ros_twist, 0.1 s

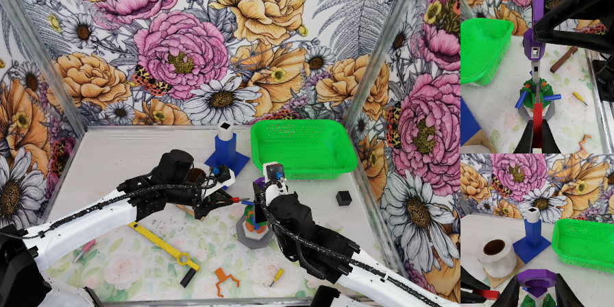R 249 -142 292, 94 23 -26, 23 -97 0, 37. L 243 -54 229, 14 -85 -51, -99 -16 0, 8. Camera -145 -50 876, 65 -1 -76, -2 -100 0

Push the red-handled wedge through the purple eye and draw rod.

right_twist: {linear: {x: -0.008, y: 0.013, z: -0.011}, angular: {x: -0.02, y: 0.10, z: 0.19}}
right_gripper: {position: 0.000}
left_twist: {linear: {x: 0.000, y: 0.000, z: 0.000}, angular: {x: 0.00, y: 0.00, z: 0.00}}
left_gripper: {position: 0.000}
